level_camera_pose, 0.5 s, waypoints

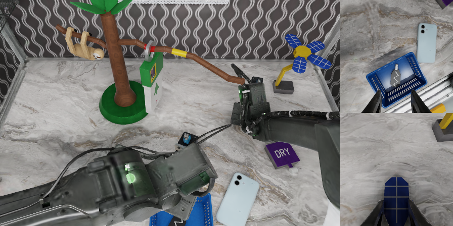R 253 683 478, 18 72 68, 97 -2 -24, 35. L 23 542 176, 28 91 32, 89 -12 -45, 41. Camera 714, 1 82 57, 100 -1 0
R563671370518572568597498476035 L506636294528591532589488455041

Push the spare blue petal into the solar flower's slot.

R558658361497556583600498505000 L513611307562577515568456442040
